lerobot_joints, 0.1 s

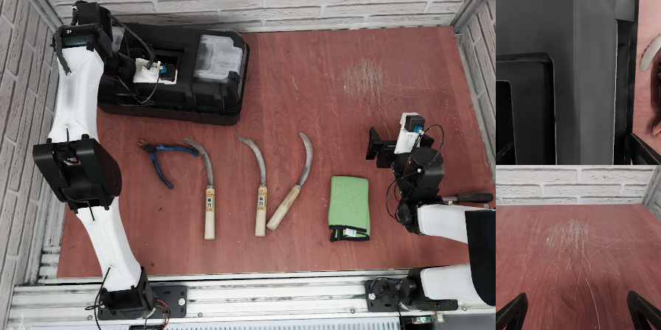R joints 3 89 17 52 3 1, 376 -302 92, 93 -3 -36, -2 -100 1, 95. L joints 5 133 130 -75 23 104, 504 283 149, 23 -37 -90, -94 14 -30, 95. Camera 10 50 915, 33 1 -94, -3 -100 -2
{"right_j1.pos": 2.5, "right_j2.pos": 88.9, "right_j3.pos": 16.7, "right_j4.pos": 52.2, "right_j5.pos": 3.4, "right_j6.pos": 1.0, "right_grip.pos": 100, "left_j1.pos": 5.0, "left_j2.pos": 132.7, "left_j3.pos": 130.5, "left_j4.pos": -74.8, "left_j5.pos": 22.8, "left_j6.pos": 103.7, "left_grip.pos": 100}

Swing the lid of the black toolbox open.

{"right_j1.pos": 2.5, "right_j2.pos": 88.9, "right_j3.pos": 16.7, "right_j4.pos": 52.2, "right_j5.pos": 3.4, "right_j6.pos": 1.0, "right_grip.pos": 100, "left_j1.pos": 4.9, "left_j2.pos": 133.0, "left_j3.pos": 130.4, "left_j4.pos": -72.2, "left_j5.pos": 23.0, "left_j6.pos": 103.6, "left_grip.pos": 57}
